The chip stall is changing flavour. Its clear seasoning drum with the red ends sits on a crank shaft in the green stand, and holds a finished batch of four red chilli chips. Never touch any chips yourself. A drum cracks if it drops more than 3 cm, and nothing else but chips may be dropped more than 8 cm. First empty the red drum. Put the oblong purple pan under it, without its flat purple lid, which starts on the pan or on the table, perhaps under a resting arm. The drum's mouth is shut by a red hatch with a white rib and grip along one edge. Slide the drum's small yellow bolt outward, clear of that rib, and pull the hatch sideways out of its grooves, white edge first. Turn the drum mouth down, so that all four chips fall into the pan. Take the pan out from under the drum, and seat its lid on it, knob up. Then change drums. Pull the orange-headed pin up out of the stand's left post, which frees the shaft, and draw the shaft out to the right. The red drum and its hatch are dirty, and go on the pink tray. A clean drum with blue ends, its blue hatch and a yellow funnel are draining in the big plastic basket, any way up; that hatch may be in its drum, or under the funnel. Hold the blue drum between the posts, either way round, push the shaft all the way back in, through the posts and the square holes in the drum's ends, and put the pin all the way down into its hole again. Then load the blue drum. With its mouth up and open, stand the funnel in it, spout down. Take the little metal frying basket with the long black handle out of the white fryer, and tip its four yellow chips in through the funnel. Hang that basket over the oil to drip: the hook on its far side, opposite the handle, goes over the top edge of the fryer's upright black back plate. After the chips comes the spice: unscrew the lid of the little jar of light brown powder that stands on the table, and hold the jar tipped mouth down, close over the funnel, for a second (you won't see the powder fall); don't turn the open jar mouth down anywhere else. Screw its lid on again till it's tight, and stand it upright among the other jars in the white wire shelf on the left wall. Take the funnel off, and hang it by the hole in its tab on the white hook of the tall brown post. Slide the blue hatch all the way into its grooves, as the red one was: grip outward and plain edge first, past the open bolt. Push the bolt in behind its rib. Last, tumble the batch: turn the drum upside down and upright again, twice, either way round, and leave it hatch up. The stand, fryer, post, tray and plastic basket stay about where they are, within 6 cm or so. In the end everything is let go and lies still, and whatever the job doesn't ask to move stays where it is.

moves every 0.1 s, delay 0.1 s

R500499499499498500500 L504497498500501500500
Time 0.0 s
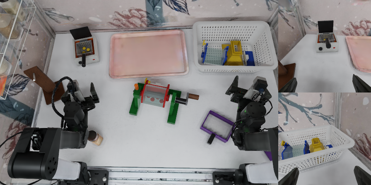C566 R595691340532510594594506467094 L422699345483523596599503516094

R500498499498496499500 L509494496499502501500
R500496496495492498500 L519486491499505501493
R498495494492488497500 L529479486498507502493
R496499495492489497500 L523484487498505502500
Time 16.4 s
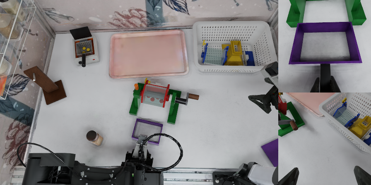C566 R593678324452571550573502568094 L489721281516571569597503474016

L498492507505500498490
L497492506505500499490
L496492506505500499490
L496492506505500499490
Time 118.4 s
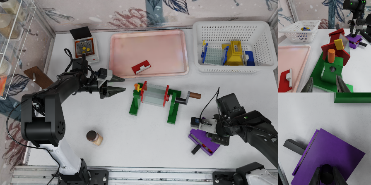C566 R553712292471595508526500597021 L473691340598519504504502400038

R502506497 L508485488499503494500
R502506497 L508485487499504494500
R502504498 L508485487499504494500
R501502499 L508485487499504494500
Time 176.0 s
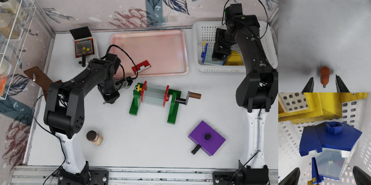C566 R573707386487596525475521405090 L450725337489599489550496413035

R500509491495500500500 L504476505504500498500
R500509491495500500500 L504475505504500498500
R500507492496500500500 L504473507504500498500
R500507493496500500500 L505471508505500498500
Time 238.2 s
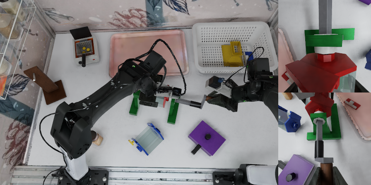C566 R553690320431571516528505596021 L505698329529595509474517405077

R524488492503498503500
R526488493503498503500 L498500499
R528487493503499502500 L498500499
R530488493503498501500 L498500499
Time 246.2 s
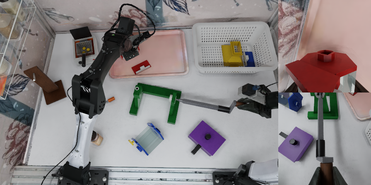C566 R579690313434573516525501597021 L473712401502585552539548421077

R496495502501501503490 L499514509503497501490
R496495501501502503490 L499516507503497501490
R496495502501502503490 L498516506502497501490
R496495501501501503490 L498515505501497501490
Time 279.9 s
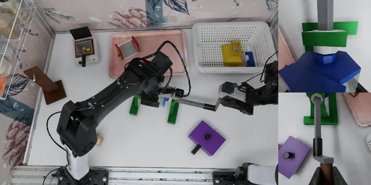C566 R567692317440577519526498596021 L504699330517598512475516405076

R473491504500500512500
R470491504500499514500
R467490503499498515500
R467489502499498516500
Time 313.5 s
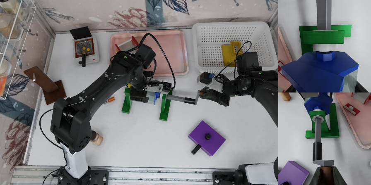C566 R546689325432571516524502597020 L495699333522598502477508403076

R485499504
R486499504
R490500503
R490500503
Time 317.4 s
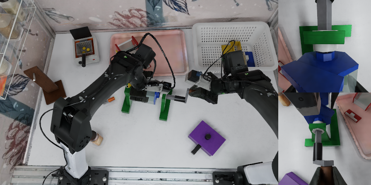C566 R536689327431571516524501597020 L495699333522598502477508403076

R488499503
R488499503
R491499502
R492499502
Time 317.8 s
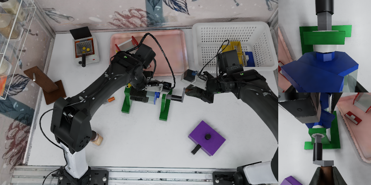C566 R533689328431571516524501597020 L495699333522597502477508403076

R492499502
R492499502
R492499502
R492499502
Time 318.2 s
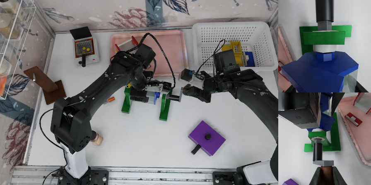C566 R530689329431571516524501597020 L495699333522597502477508403076

R493499501
R494499501
R496499501
R497499501
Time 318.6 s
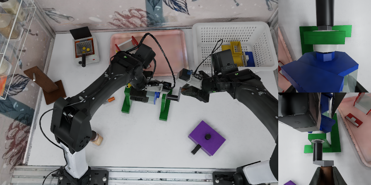C566 R529689329431571516524501597020 L495699333522597502477508403076

R497499501
R497499501
R497499500
R497499501
R497499501
R497499501
R497499500
R497499500
R497499500
R497499501
R497499500
R498499500500500500490
R498499500
R498499500
R498499500
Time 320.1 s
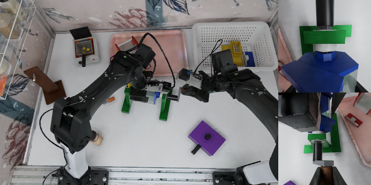C566 R529689329431571516524501597020 L495699333522597502477508403076

R497499500
R498499500
R498499500
R498499500
R498499500
R498499500
R498499500
R497499500
R496499501
R494499501
R492500501
R491500501
R490500502
R490500502
R490500502
R490500502 L500500500500499501516
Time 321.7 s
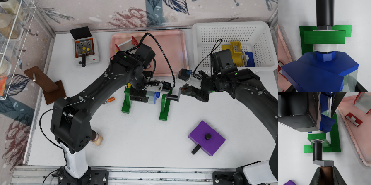C566 R529689329432572516524501597019 L495699333522597502477508403076

R490500502 L500499500501499501516
R492500502 L499500499500499501512
R496499500 L496507495498500503500
R495499500 L496509495497501503500
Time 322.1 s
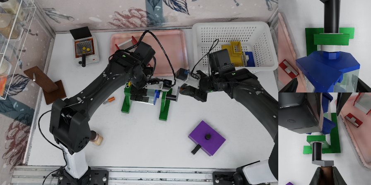C566 R528689329433572517524501597019 L496696334525597506479511403091

R496499499 L496510495497501503500
R496499499 L496510495497501503500
R496499499 L496510495497501503500
R495499499 L496510495497501503500
R496499499 L496510495497501503500
R496499500 L496510495497501503500
R495499499 L496510495497501503500
R495499499 L496509495497501503500
R496499499 L496509495497501503500
R496499499 L496509495497501503500
R495499499 L496509495497501503500
R495499499 L494506495497501503500
R496499499 L493502495497500503500
R496499500 L488491495497500503500
R496499500 L484480495497500503500
R496499499 L475471495497497504500
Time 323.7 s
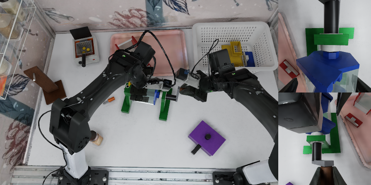C566 R528689330433572517525501597019 L496695334525597506478511403091

R495499499 L465466497497494505500
R495498499 L454469498497488506492
R496499499 L446471498497484508492
R496498499 L450482489494485509500
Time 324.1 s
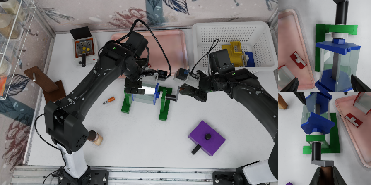C566 R528689330433572517525500597019 L490685339526596511484516403086

R496498499 L450487486492483510493
R496499499 L448490485491481510493
R496498499 L450490485491481510500
R496498499 L447487484492479510494
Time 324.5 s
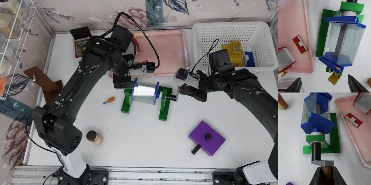C566 R528689330433572517525500597019 L479680342521597515499515401078

R496498499 L446486482492478510494
R496499499 L452489480492481509500
R496498499 L451495480491479510492
R496499499 L452501479489477510492
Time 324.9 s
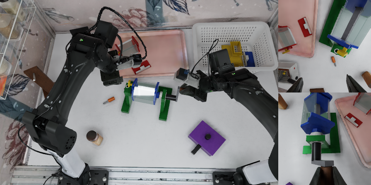C566 R528689330433572517525500597019 L466675343514597519517516403070

R496498499 L455513480486474511489
R496498499 L458523480484473512492
R496498499 L467537479481475512488
R496498499 L474551478478476512492
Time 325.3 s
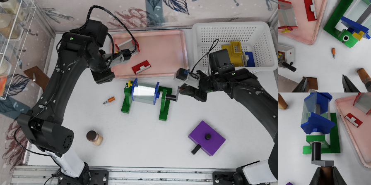C566 R528689330433572517525500597019 L456675344505598518538515409056

R496498499 L479552478478480511500
R496498499 L482555479479482512491
R496499499 L483553478480483512491
R496498499 L484555477480483512495
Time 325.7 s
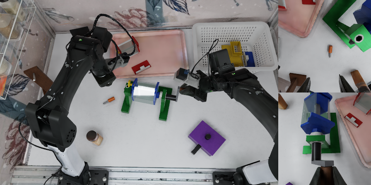C566 R528689330433572517525500597019 L454688343498600507553508415045

R496498499 L485554476480484512494
R496499499 L486549475482486512494
R496498499 L487540475484489511500
R496498499 L487533475485491510500
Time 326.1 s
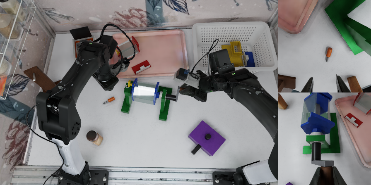C566 R528689330433572517525500597019 L452702342492600497564503423037

R496498499 L488528476486493509500
R496499499 L488523475486495509500
R496499499 L489521475487497508500
R496499499 L489520475487498508500
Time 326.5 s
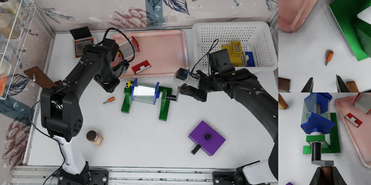C566 R528689330433572517525500597019 L452707342490599495568503427037

R496498499 L490521475487499508500
R496498499 L490522475487499508500
R496498499 L490522475486499507500
R496499499 L490521474486499507500
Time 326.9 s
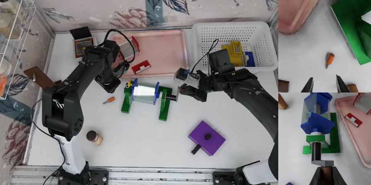C566 R528689330433572517525500597019 L452709343490599495569504428037

R496498499 L490518474487499507500
R496498499 L489515473487499507500
R496498499 L489513473487499507500
R496498499 L489512473486500507500
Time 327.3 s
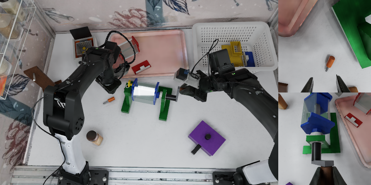C566 R528689330433572517525500597019 L452712343490599495569504428037

R496498499 L489511473486500507500
R496498499 L489511472486500507500
R496499499 L489511472486500507500
R496499499 L489511472486500507500
R496498499 L489511472486500507500
R496498499 L489511472486500507500
R496499499 L490510473487500507500
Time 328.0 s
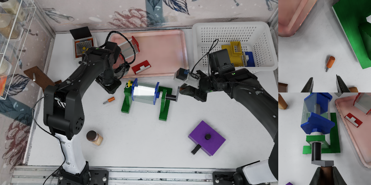C566 R528689330433572517525500597019 L452713343489599494569504428037

R496498499 L492505477489500505500
R496498499 L494500484493499504500
R496498499 L495498488495499503500
R496498499 L496498489495499502500
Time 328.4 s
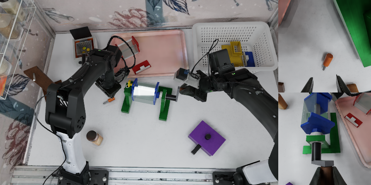C566 R528689330433572517525500597019 L450715339485598488569502428037

R496498499 L496498489495500502500
R496499499 L496498489495500502500
R496499499 L496498490495500502500
R496499499 L497498490495500502500
R496498499 L497498490495500502500
R496498499 L497498490495500502500
R496498499 L497498490496500502500
R496498499 L497498491496500501500
R496499499 L497498491496500501500
R496498499 L497498491496500501500
R496498499 L497498491496500501500
R496499499 L497498491496500501500
R496498499 L497498491496500501500
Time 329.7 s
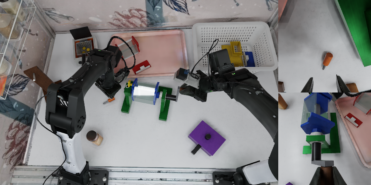C566 R528689330433572517525500597019 L450715338484598487569502428037

R496498499 L497498493497500501500
R496498499 L498498495
R496498499 L499499497
R496499499 L499499498
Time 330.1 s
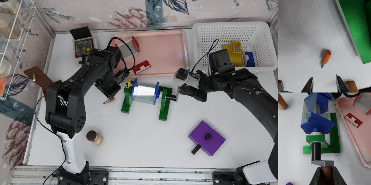C566 R528689330433572517525500597019 L449715337483597485569500428037

R496498499 L499499498
R496499499 L499499498
R496498499 L499499498
R496498499 L499499498
R496499499 L499499498
R496499499 L499499498
R496499499
R496498499
R496499499
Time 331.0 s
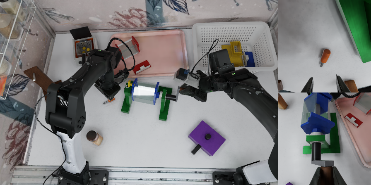C566 R528689330433572517525500597019 L449715336483597484569500428037

R496498499
R496498499
R496499499 L502502502
R496499499 L503505504
R496498499 L507511506
R496498499 L510517509
R496498499 L509522509
R496499499 L507522509
R496499499 L504514509
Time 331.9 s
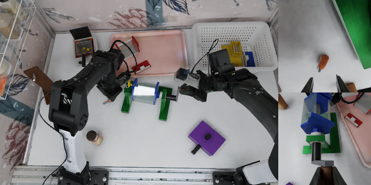C566 R528689330433572517525500597019 L451719336482597482569499428037

R496498499 L503513506
R496499499 L502514504
R496498499 L501516503
R496498499 L501513503
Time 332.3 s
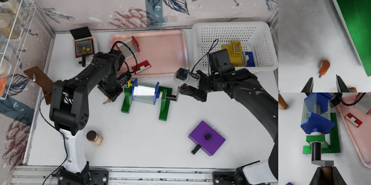C566 R528689330433572517525500597019 L451721337483597483569500428037

R496498499 L501513504
R496499499 L501514504
R496498499 L500513504
R496498499 L500512503
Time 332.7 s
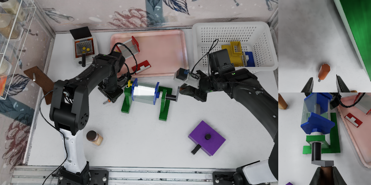C566 R528689330433572517525500597019 L451724336483597483569500428037

R496498499 L500511504
R496499499 L500509504
R496499499 L500508504
R496498499 L501507503
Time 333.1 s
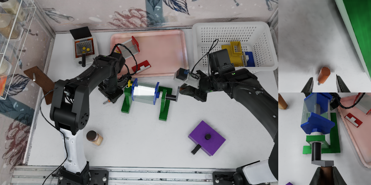C566 R528689330433572517525500597019 L451725337483597484569500428037

R496499499 L500507503
R496498499 L500507503
R496499499 L500507503
R496498499 L500507503
R496498499 L500507503
R496498499 L500506502
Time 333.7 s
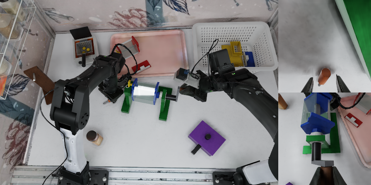C566 R528689330433572517525500597019 L451725337483597484569500428037

R496498499 L501503502
R496498499
R496499499
R496498499
